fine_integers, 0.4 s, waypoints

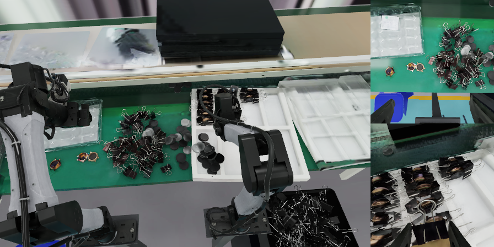R 426 -259 120, 76 -34 -55, -40 -92 2, 43. L 273 274 319, 46 -2 -89, 1 -100 3, 92. Camera -143 -45 877, 56 -3 -83, -7 -100 -2
42646,-25883,12011,25450,-5175,13651,4305,27257,27405,31900,30296,310,7345,9180

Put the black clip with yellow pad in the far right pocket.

41642,-41034,11782,26916,-2322,14165,3698,27263,27400,31914,30293,306,7355,9180
